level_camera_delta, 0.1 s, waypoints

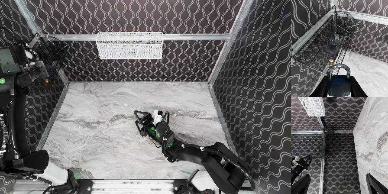R -46 683 412, -72 4 70, 1 100 -4, 92. L -470 436 514, -34 48 81, 93 1 38, 37. Camera 892, 0 78 63, 100 0 0

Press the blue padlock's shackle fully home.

R500500500499501500501 L498512501496500497463
